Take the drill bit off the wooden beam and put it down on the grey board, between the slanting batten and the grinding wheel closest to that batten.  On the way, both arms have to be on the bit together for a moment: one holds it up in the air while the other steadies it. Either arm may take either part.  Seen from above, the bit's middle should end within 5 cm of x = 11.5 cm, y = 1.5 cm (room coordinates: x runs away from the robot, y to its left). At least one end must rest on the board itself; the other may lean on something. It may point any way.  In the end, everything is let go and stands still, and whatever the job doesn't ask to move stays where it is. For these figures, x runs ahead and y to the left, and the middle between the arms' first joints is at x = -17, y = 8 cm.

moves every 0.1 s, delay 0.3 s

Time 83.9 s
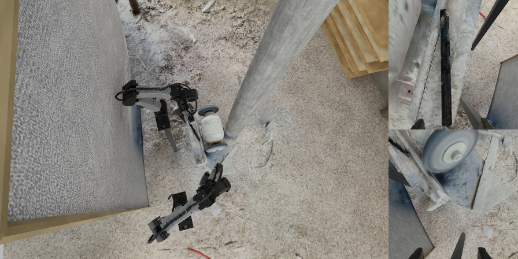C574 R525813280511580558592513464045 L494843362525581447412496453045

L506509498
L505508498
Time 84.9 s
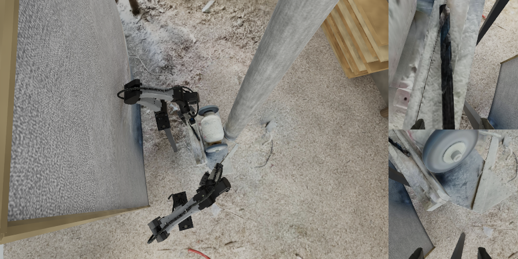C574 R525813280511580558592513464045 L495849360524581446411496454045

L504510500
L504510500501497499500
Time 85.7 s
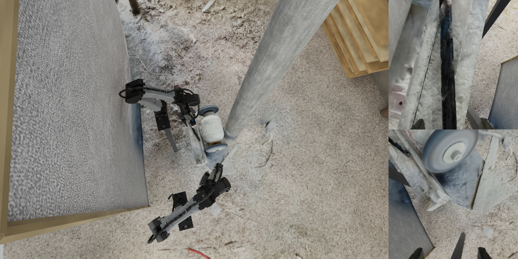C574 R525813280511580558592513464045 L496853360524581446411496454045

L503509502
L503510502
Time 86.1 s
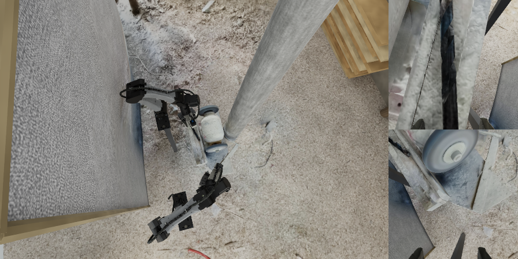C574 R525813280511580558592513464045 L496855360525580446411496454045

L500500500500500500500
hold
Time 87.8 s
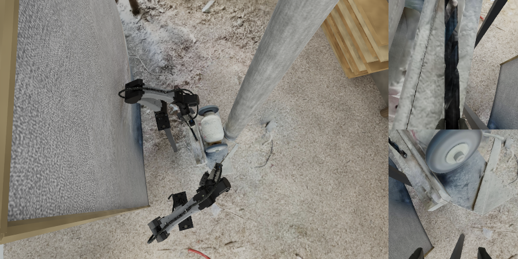C574 R524813280509580560594513468045 L495849358523579444409497458011

R487504494502490502500 L504476468506506491490
R488503495501492502500 L510480480504501491490
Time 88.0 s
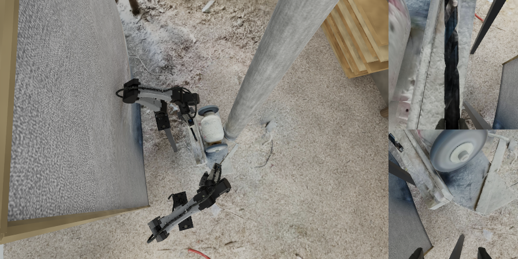C574 R523814280507579561595514472045 L494843356523579443407500463012

R488503496501492503500 L519480478504498488490
R487503495501492503500 L525480474503498484490
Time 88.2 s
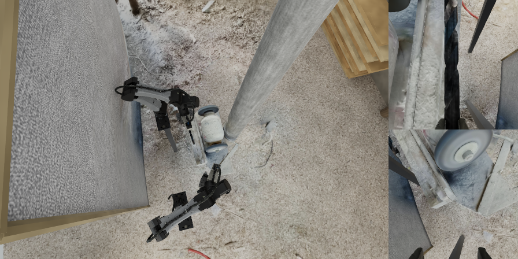C574 R522814280504578562596514475045 L492841350519580443404502472012

R486504494502491503500 L528477463503501481490
R488504495501493503500 L529479472501498483490
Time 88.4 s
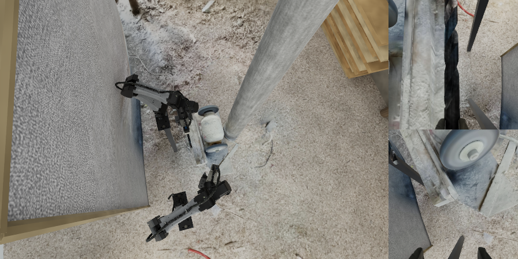C574 R521814279502578563597514479045 L492839347519581445404505474012

R488503495501492503500 L533478471500496481490
R487502495502491503500 L533476467500497479490
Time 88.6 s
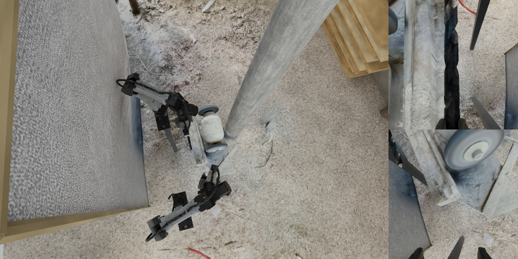C574 R519815279499577563598515484045 L492838339520582446402512481012

R486503494502491503500 L533473458500500477490
R488503495501493504500 L532474467498498480490
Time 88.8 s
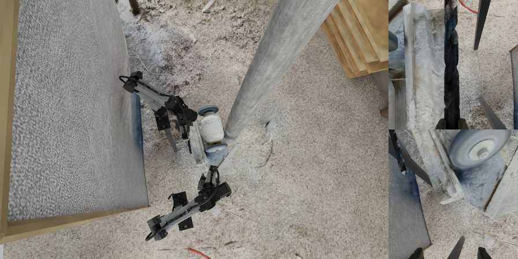C574 R519815279497577564598515486045 L494838337523582447403515481012

R487504495501492504500 L534473467497497479490
R487503495501492504500 L533473467497498479490
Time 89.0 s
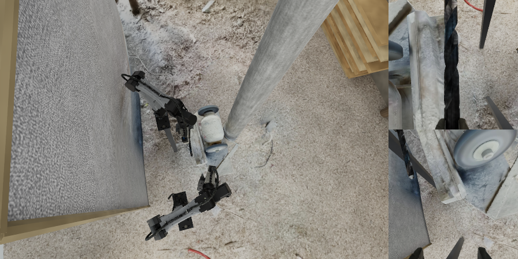C574 R517815278494576565599515491045 L495837330526582448403523488012

R487503495501492504500 L531472462497500480490
R488503495501493505500 L531471465495499481490
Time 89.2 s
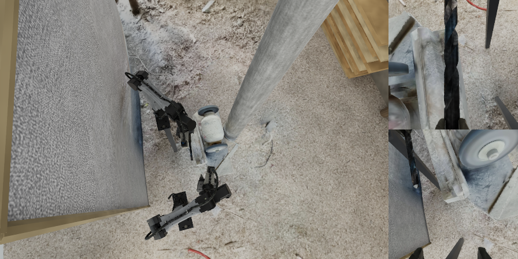C574 R516815278493576565599514494045 L497836328529581449404527489012

R489503496501495505500 L529471472495498482490
R490503496501496505500 L525472476494498483490
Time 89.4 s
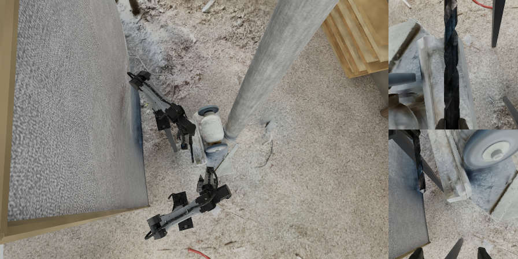C574 R515815277491575565599514498045 L498836323531580449405532493012

R490503497500496505500 L523474478495498484490
R491502497500497505500 L522475479495498485490
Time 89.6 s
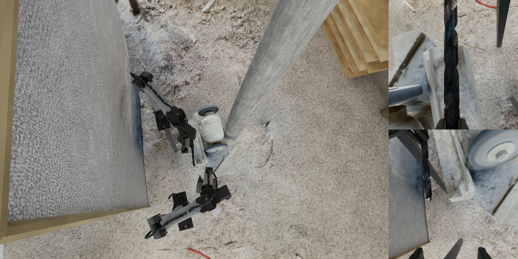C574 R515815277489575566599514501045 L500835319534579449407536494012

R492502497500497505500 L522475480494498486490
R492502497500498505500 L521474481494498487490
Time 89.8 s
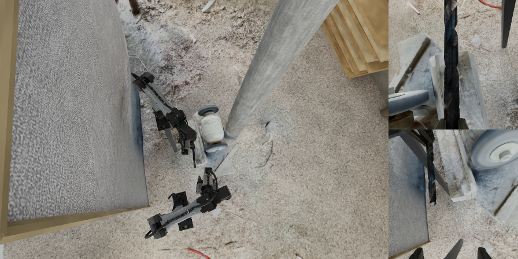C574 R514815277487574566599514503045 L501834317536578449408539495012

R493502497500498505500 L520474481494498487490
R492502497500498505500 L519474480494499487490
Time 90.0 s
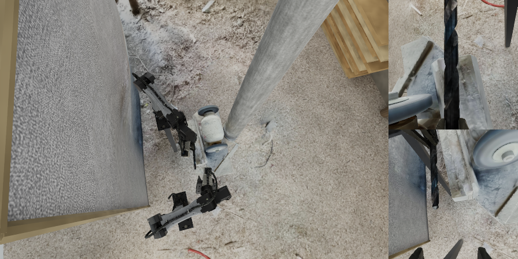C574 R513816277486574566599514504045 L502834315537578449409541497012

R493502497500498505500 L518475482494498487490
R493502497500499505500 L518476486494497489490
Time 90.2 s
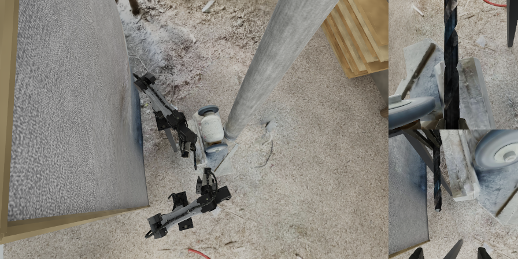C574 R513816277486574566599514506045 L503834313538577449410543498012

R494502497500500505500 L517476488494497490490
R494502497499500506500 L517476489493497490490
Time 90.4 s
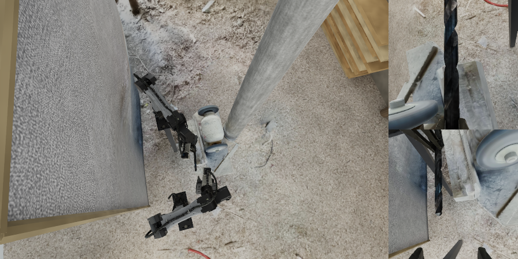C574 R513816276485574566599514506045 L503834313538577449410544499012

R494501498499500505500 L516477490493497490490
R494501498499500505500 L515478490493497491490
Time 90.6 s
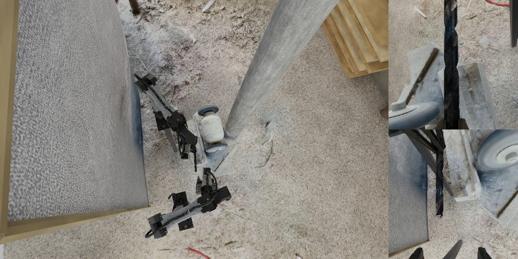C574 R513816276485574566599514507045 L503833312539576449411545499012

R495501498500500505500 L515478491494497491490
R495501498500500505500 L515479491494497491490
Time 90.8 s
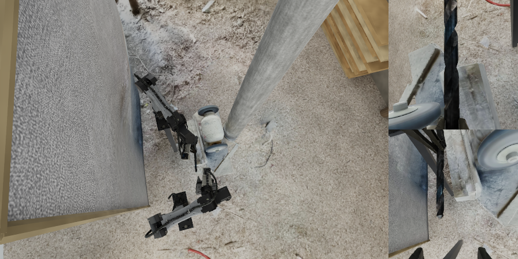C574 R513816276484574566599515507045 L503833312539576448411545499012

R495501498500500505500 L515478491494497491490
R495501498499500505500 L515479491494496491490
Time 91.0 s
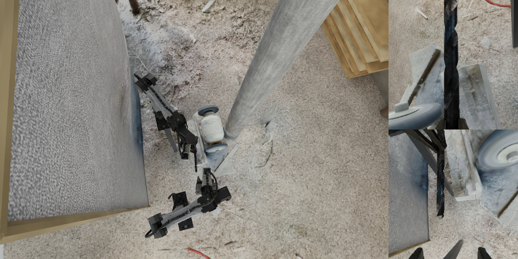C574 R513816276484574566599515507045 L503833312539576448411545499012

R495501498499500505500 L515478491494496491490
R495501498499500505500 L515479491494496491490
R495501498499500505500 L514478491493497491490
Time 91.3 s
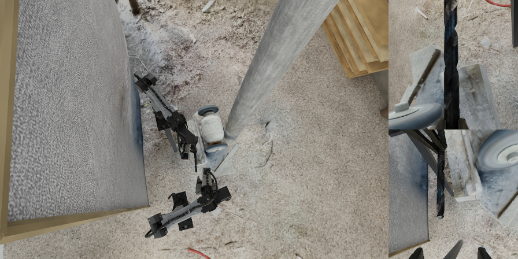C574 R512816276484574566599515507045 L503833312539576448411545499012

R495501498499500505500 L514479491493497492490
R495501498499500505500 L514479490493497492490
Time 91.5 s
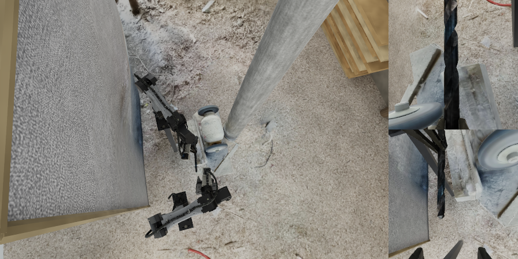C574 R513816276484574566599515507045 L504833312540576449411546499012

R495500498499500505500 L514479490493497492490
R494500497499500505500 L514479491493497492490
R495500498500500504500 L514479491493497492490
R496499498 L514479491493497492490
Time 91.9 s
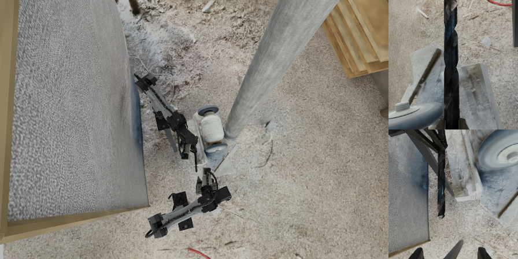C574 R513816276484574566599515507045 L504833312540576449411546499012

R497499499 L514479490493497492490
R497499499 L514479490493497492490
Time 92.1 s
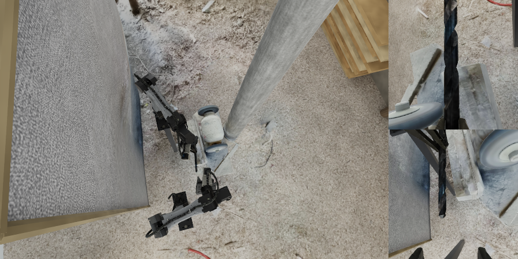C574 R512816276483574565598516507045 L504833312540576449411546499012

R497499499 L513480491494497492490
R497499499 L512481492495497493490
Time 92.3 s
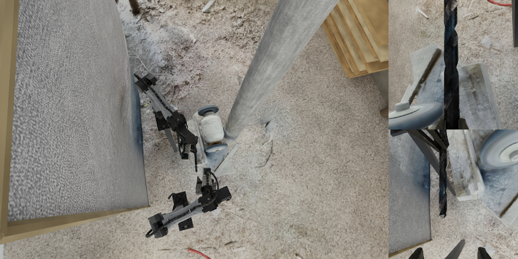C574 R512816276483574565598516507045 L504833312540576448411546499012

R497499499 L512481493495497493490
R497499499 L511482493495497493490
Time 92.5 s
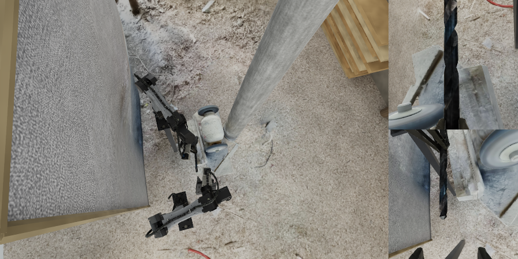C574 R512816276483574565598516507045 L504832311541575448412547498012

L511483493495497493490
L511483493495497494490
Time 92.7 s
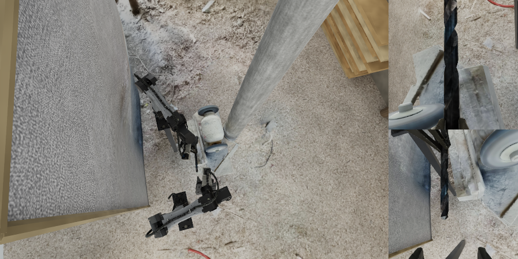C574 R512816276482573566598517507045 L504832311541575448412547498012

L510483493495498494490
L510483493495498494490
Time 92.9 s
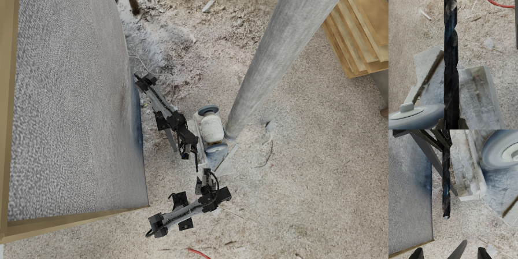C574 R511816276482573566598518507045 L504832311541575448412547498012

L510483493495497494490
R497509508 L511483493495497494490
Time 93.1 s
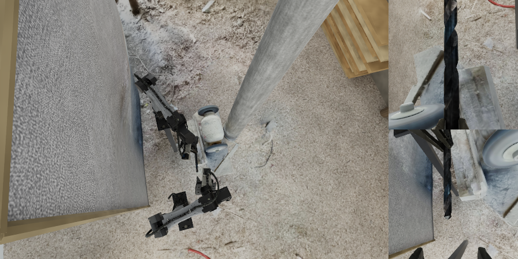C574 R511816276481573566598519507045 L505832311541575448412547498012

R494517516502500500500 L511483493495497494490
R491527524503501500500 L511483493495497494490
R493528528504502499500 L510483493495497494490
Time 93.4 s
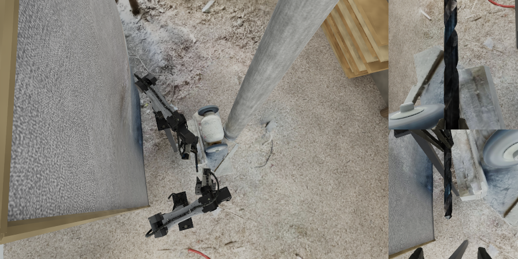C574 R511816276481573566598519507045 L505832311541575448412547498012

R498523528505504497500 L510483493495497494490
R504515524505505497500 L509485493495498494490
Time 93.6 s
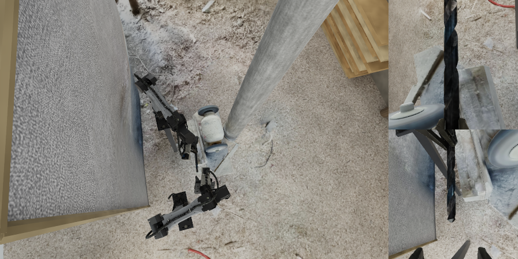C574 R508821279478573565597521509045 L505832311541575448412547498012

R507512521505505496500 L508487494496498495490
R508510519504505496500 L507488495496498496490
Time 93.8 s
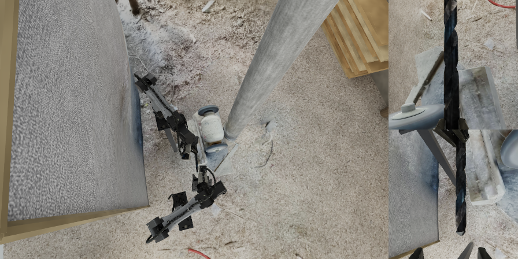C574 R505826282476572566597523511045 L505831311542574447412548497012

R506511517503504496500 L506489495496498496490
R506509514503503496500 L506489495496498496490
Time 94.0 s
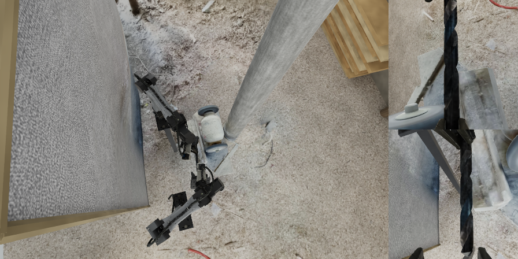C574 R504828285477570567597522510045 L505830311543573447413549497012

R506507512503503495500 L506489495496498496490
R507505509502503495500 L506489495496498496490
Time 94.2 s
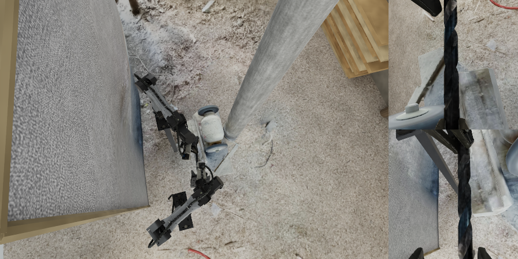C574 R504830287476569568597523510045 L505830311543573447413549497012

R506505509502503495500 L506489495496498496490
R506505509501503495500 L505490496497498497490
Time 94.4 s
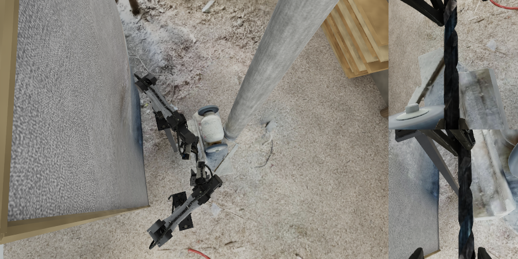C574 R504832288477568569597523510045 L505830311543573447413549497012

R504507509501503496500 L504492497497499498490
R505506508501503496500 L503494498
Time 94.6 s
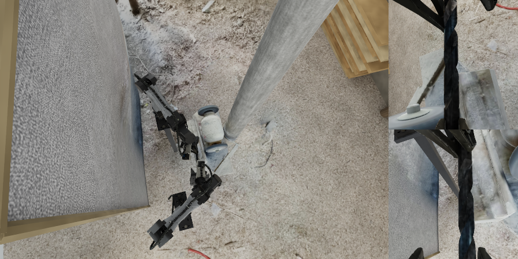C574 R504832289477568570597522510045 L506830310544572446413550496012

R506504506501503496500 L502496499
R507501505501503495500 L501497500
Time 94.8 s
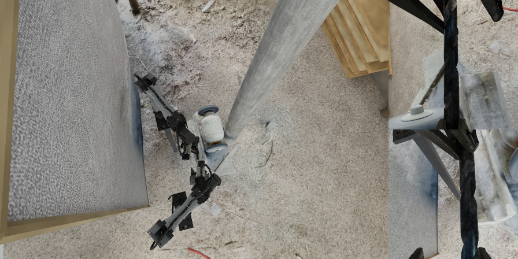C574 R503833290477568570597522510045 L507829310545571446414551495012

R507500504501502495460 L501497500
R506501503501502496460 L501497500
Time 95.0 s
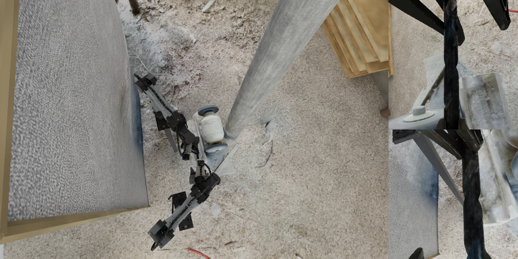C574 R503834291477568570597523509045 L507829309546570446414551495012

R503500503502501497475 L503497501
R500498505503499498490 L506497502500498498490
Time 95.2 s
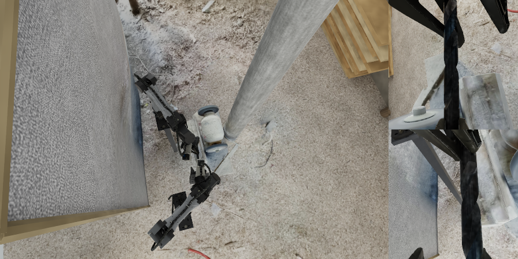C574 R504834291480569570597521508025 L506829309544571445414550495012

R500498505503499498490 L506497502500498498490
R500498505503499498490 L505497502500498498490
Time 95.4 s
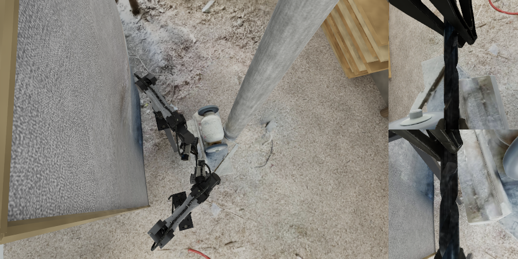C574 R505835291481569569598520507011 L505829308544571444414550496012

R500498505503499498490 L505497502500498498490
R500498505503499498490 L506497502500498498490
R500498504503499498490 L506497503500497498490
R500498505503499498490 L506497503500497498490
R499497504 L506497502500498498490
R499497504 L506497503499497498490
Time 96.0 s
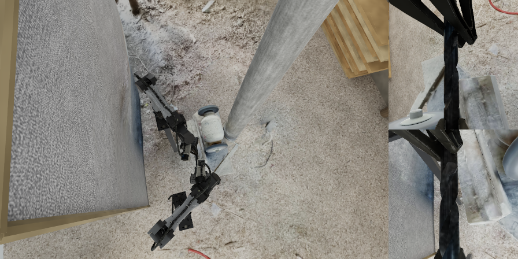C574 R505835291481569570598520507011 L505829309544571444414550496012

R499497504 L506497503499497498490
R499497504 L506497502
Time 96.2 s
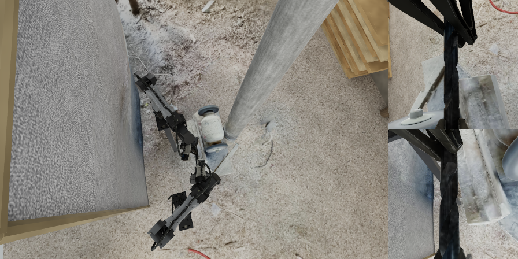C574 R505835291481569570598520507011 L505829309544571445414550496012

R499497504 L506497502
R499497504 L506497502
R499497504 L506496502499497498490
R500497503 L506496502499497498490
R500497503 L506496502499497498490
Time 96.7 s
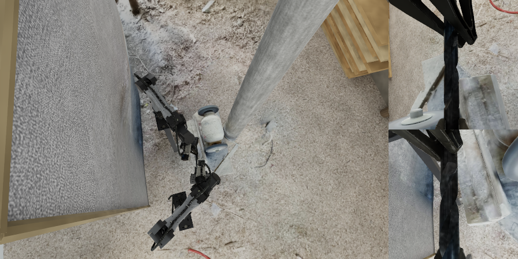C574 R505835291481569570598520507011 L505829309544571445414550496012

R500497503 L506497501499497499490
R500497503 L506497501499497499490
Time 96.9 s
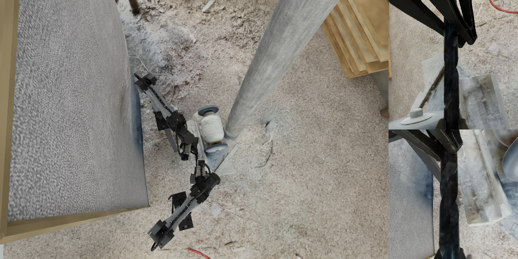C574 R505835291482569570598520506011 L505829309544571445414551497012

R500497503 L505496501499498498535
R500497503 L505496501499498498535
R500497502 L505497501499498499527
R503498500 L501501503
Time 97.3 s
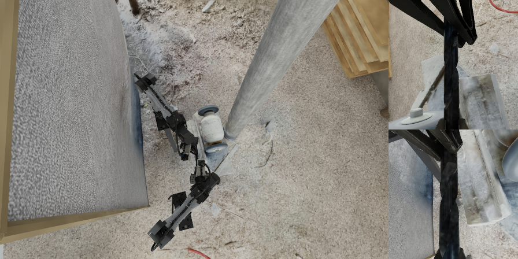C574 R505835291482569570598519507011 L506828309544571445414551496019

R503499499 L499504504
R503500499 L499505505502499502500
